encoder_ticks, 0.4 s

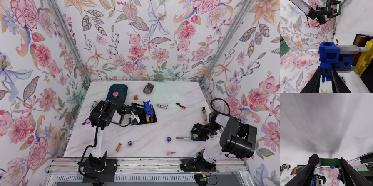R joints -27 90 42 -57 -22 63, 181 -322 29, -4 45 -89, -100 4 6, 59. L joints -17 123 44 80 66 89, 348 36 123, 13 -99 0, 0 0 -100, 26. Camera -124 71 882, 63 -1 -77, 0 -100 1
1740,3075,2525,1403,1793,2759,59,1850,3443,2552,2953,2795,3059,26

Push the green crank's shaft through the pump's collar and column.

1728,3043,2556,1341,1798,2746,19,1850,3443,2552,2953,2795,3059,21
